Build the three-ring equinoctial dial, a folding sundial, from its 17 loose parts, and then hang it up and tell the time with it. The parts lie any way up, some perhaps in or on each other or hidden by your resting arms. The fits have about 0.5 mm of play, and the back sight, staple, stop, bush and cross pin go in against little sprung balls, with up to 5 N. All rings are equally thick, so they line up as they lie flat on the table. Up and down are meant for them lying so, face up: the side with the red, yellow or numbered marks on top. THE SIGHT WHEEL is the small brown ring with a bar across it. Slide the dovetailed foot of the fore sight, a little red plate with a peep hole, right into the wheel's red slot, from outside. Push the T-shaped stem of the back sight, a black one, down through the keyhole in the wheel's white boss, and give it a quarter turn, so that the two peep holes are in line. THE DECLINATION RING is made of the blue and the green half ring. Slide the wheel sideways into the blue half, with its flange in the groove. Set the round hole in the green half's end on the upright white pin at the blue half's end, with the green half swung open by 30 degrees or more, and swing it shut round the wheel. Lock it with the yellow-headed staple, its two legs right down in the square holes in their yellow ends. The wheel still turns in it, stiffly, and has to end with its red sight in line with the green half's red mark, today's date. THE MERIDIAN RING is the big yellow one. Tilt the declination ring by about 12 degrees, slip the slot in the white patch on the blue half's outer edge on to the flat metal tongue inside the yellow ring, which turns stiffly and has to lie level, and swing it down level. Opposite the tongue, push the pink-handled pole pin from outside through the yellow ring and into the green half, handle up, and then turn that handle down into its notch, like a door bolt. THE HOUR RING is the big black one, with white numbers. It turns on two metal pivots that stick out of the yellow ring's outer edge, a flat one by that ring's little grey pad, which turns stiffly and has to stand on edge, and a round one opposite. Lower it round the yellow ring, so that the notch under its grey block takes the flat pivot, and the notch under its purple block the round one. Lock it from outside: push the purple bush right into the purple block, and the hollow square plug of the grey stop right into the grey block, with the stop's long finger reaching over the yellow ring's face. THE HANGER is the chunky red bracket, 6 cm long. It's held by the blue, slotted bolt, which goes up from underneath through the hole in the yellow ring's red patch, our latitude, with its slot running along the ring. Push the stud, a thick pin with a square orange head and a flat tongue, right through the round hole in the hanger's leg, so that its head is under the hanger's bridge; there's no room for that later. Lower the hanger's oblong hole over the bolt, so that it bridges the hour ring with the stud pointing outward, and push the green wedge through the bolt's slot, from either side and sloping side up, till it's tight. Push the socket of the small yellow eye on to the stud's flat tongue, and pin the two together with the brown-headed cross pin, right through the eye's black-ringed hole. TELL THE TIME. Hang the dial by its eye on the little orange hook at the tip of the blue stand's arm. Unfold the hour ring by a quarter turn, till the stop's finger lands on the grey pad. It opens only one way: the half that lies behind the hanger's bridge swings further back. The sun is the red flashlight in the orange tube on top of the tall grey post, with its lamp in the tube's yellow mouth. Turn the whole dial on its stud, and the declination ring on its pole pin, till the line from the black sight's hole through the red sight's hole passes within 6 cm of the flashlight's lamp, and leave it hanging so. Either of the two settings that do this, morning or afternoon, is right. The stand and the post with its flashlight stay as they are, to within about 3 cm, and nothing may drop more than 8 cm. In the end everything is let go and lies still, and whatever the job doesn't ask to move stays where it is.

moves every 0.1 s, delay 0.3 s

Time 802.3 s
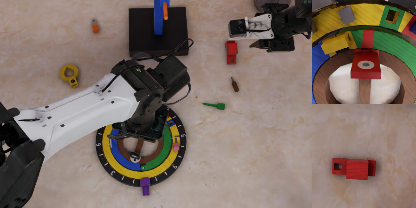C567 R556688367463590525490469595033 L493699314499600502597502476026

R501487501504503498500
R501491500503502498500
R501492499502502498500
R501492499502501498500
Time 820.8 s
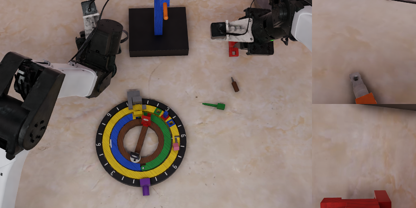C567 R548694372465589530494466594026 L461709390478546586597500525026

hold
R494493496499503504490 L500500500500500500481
R488487492498506508490 L500499500500500500481
R481476485498509513490 L500500500500500500491
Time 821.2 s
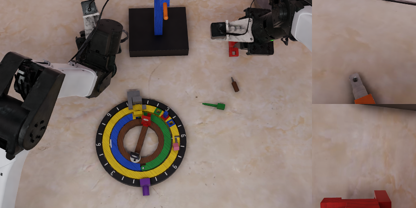C567 R548694372465589530494466594026 L461708390478546586597500525026

R474462482500511517490
R475455488503509515490
R471448490505510517490
R470451488504511519490
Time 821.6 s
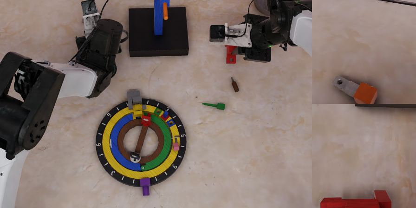C567 R546697367462589526503473596026 L461708390478546586597499525004

R476463488503509516490
R474462486503510517490 L499496499
R471460486503512519490 L499491499499500501500
R467458480502514522490 L500481498499500500500
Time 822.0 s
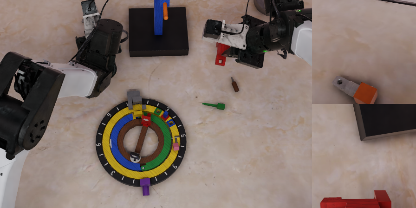C567 R539688361453583530517476596026 L461708390478546586597499525003

R464454480503515524490 L502471498499501498500
R464454482504516525490 L504465492498503493500
R465456484504516525490 L506460486498504488500
R466457485504517526490 L506463475496505483500
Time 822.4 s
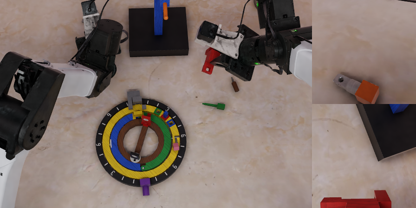C567 R532684353445577533532483593026 L461709389477547585597501525003

R466457485504517526490 L505475464492506480500
R467457486504518526490 L505485457489507478500
R468457487505519526490 L506487456488507476500
R470458489505520526490 L508487456487506475500
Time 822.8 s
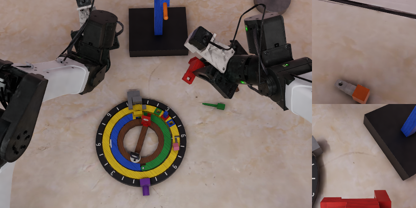C567 R522679344437567539548494588026 L462698386486550585597492521003

R472458489505521526490 L509485456487506474500
R473458490506522527490 L510485456486505474500
R473457490506522528490 L509487454485505475500
R474458490506523529490 L509488454484505475500
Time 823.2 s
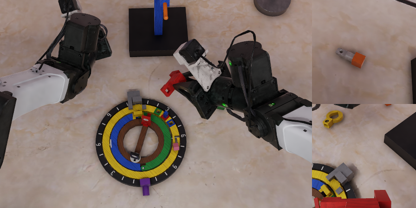C567 R511676334431556546560508580026 L462694375503560580595473517003

R475458491505523530490 L509490453483505475500
R477458490505524531490 L509490452483504475500
R478459490505524531490 L510490451482504475500
R478465489504524531490 L510489451482504475500
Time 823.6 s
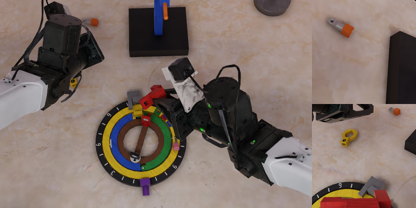C567 R501675325430545555568522570026 L464688364521566572587454517003

R479473489502524531490 L509489452482504476500
R481481488501523529490 L509489452481503476500
R482484488500522528490 L510489451481503476500
R487482492501519525490 L510489451480503476500
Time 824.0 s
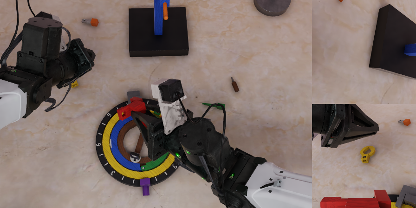C567 R492672317431533564572535560026 L465684355536569563577440521003

R492479497502517522490 L510489450480503476500
R497472504504513518490 L509488451480503476500
R499468508504510516490 L510488450479503476500
R500468509504508513490 L510487451479503476500
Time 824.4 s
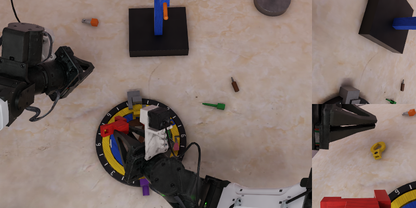C567 R483678308436525573573549547025 L466679343554567550561427531003

R499471507504506511490 L510487451479504476500
R498474506504505509490 L510487451478504476500
R498475505504504509490 L509487451478504476500
R498478504504503508490 L509486451478504477500
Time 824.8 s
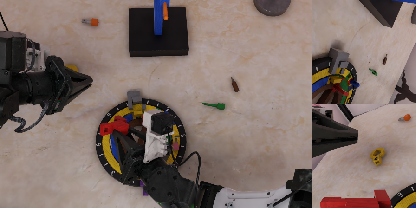C567 R483677308440521577573553543025 L467675333568562539546422543003

R499485501502502505490 L509486452479504477500
R500491500501501503490 L508489462483503483500
R499495499 L507490466485503484500
R500496500 L506490470486502485500
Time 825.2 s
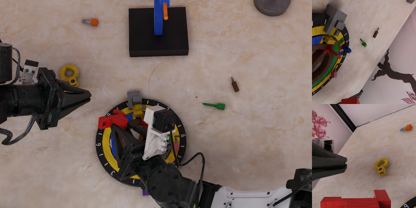C567 R482672310442515580571557542025 L467671323580552529531422555003

R500497500 L505493474488502488500
R500497500 L509497479490502491500
L512501484492502493500
L512504486493502494500
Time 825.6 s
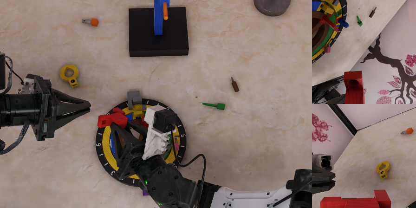C567 R482671310442513580571557541025 L468668317587544523522425563003

L512503489495503495500
R500502500 L512502491496503496500
R499502499 L511503492497503496500
R500502500 L511506492496503497500
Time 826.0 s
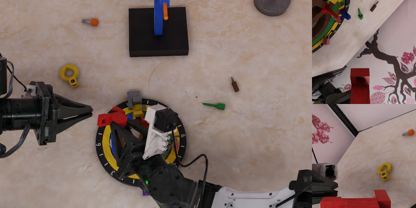C567 R482670310442512581570558541025 L469668315588542521518428567003

R500502500 L510508491495502497500
R500502499 L509507491495502498500
R500502499 L507506490496502498500
R500502500 L505504491496502498500
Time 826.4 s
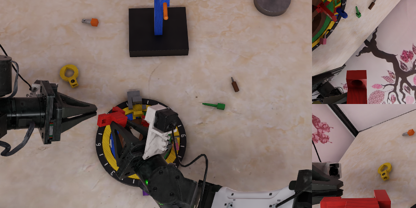C567 R482670310442512581570558541025 L472669316589541520518427566003

L504505491496501498500
L504505490495501499500
L504505489495502499500
L503503491496502499500
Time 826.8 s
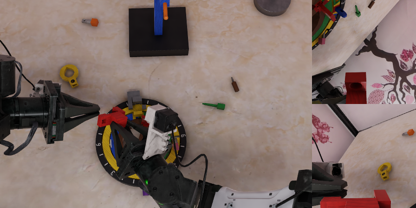C567 R482670310442513580570558541025 L473669316589540520518427566003

L502501493497501499500
L501501494
L501499495
L501497497
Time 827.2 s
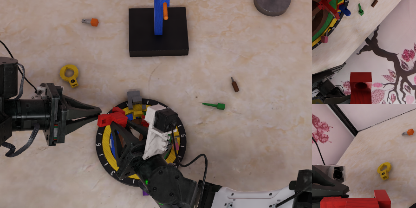C567 R482670310442513580570558541025 L473670315590540519518429568003

L500497499
L500498500
hold
hold
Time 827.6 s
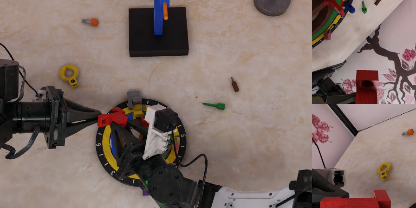C567 R482670310442513580570558541025 L474671313590540517518430570003

L500499501501500500526
L500499501501500500526
L500499501501500500514
hold
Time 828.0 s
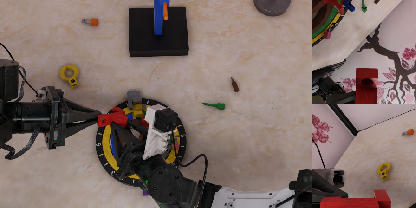C567 R482670310442513580570558541025 L474670313590540517518430570009

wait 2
L493498498
L487496495500501500500
L483493492
L480489491499501500500
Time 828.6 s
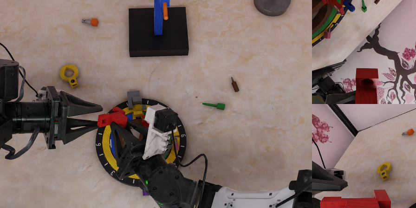C567 R482670310442513580570558541025 L474670313590540517518430570029

L478479492
L474472493
L476472494501501500500
L480477493
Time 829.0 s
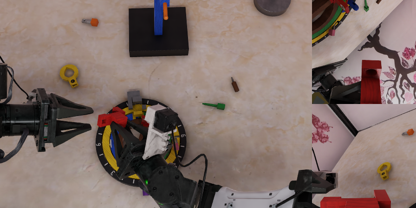C567 R482670310442513580570558541025 L468669312590540517517431570029

L489490491497502499500
L495497492496502499500
L498500494497501499500
L499500498
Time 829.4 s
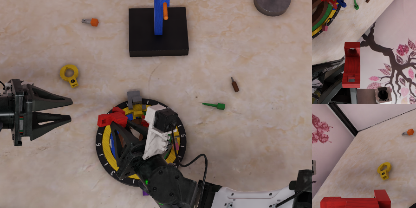C567 R482670310442513580570558541025 L461660312590540520517428567029

hold
hold
L498499501
L498499501
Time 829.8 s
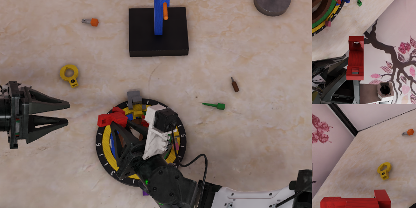C567 R482670310442513580570558541025 L460659310590540518518429568029

hold
hold
hold
hold
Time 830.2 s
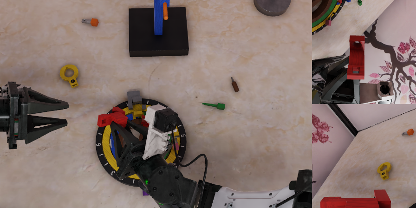C567 R482670310442513580570558541025 L460659310590539518517430569029

hold
R510506499497498494490
R520512497495497488490
R534511496493496484490
R542507496492496483490
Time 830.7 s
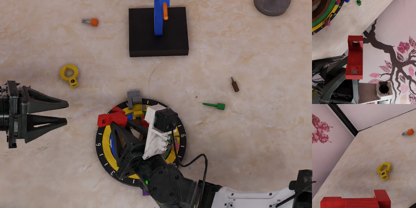C567 R482670310442513580570558541025 L460659310590539518517429569029

R539507496492496484490
R540511495491495482490
R542516493490494480490
R542518492490494479490
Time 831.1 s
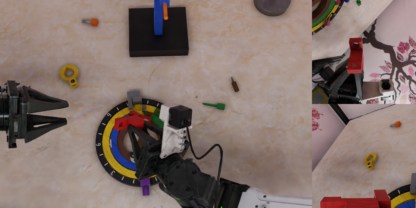C567 R492670309441524577575553540025 L460659311590539518517429569029

R543516491490494479490
R544517490489493478490
R543517491490493479490
R543513490490492480490
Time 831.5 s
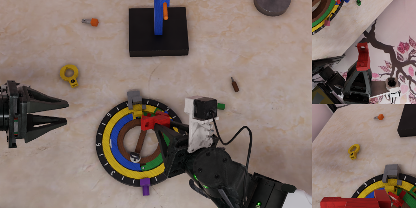C567 R503669308443535574579548539025 L460659311590539518517429569029

R542508489490491480490
R538504490491492482490
R538501489492491483490
R540503488491490482490
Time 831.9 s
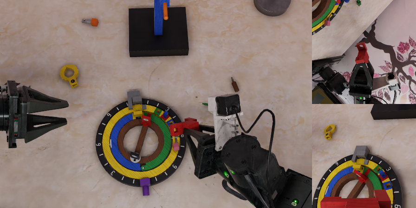C567 R519672307448553567586537537025 L460659311590539518517429569029

R538503489491491483490
R538501488491490484490
R539501487491489484490
R537500488492490485490
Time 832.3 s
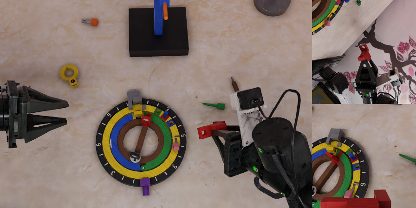C567 R531672306454564562589528536025 L460659311590539518517429569029

R537499488492489485490
R537499488492489484490
R536499489492490485490
R531499490492490487490
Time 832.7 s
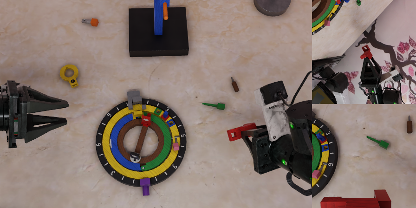C567 R547672306465576554592517536025 L460659311590539518517429569029

R526500490492491489490
R521499491494492491490
R516497492495492493490
R513497494496493495490
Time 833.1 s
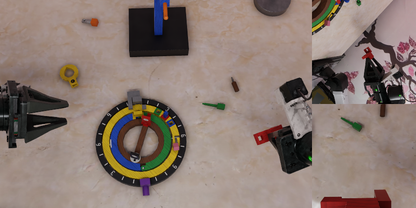C567 R559671304474584547592507537025 L460659311590539518517429569029

R508495496497494496490
R506496496498495497490
R505496496498496498490
R508496497498497498490
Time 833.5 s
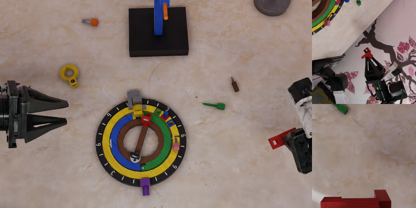C567 R566672303479589541592503540025 L460659311590539518517429569029

R508495498498498498490
R507495499498497498490
R504496498499497498490
R502496498
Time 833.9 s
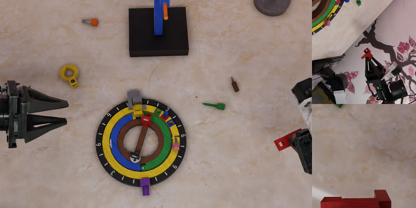C567 R568672303481590539591501541025 L460659311590539518517429569029

R500496497
R500496498
R500496498
R500496498
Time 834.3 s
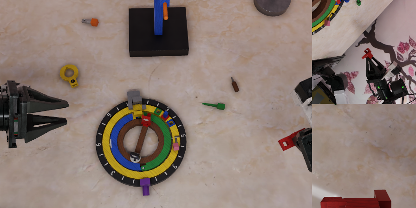C567 R570671303482591538591500542025 L460659311590539518517429569029

R500497499
R500498499
hold
hold
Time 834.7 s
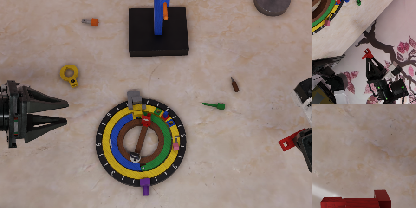C567 R570671303482591538590500543025 L460659311590539518517429569029

hold
hold
hold
L503503499499502505500
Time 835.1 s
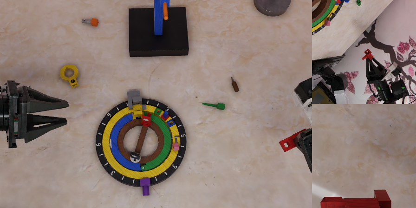C567 R570671302482591538590499543025 L460659311590539518517429569029

L505505498498504510500
L509506499499507517500
L512507498499509522500
L513508497501510525500
L511510497501510527500
L509512497502509527500
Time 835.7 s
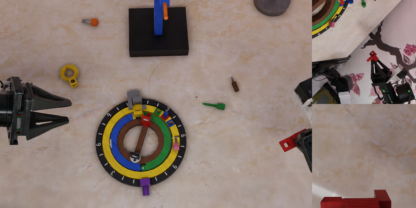C567 R570671302482591538590499543025 L462658311588546514526431568029

L508512498503508528500
L507512499505508528500
L507511500506508528500
L506510502508507528500
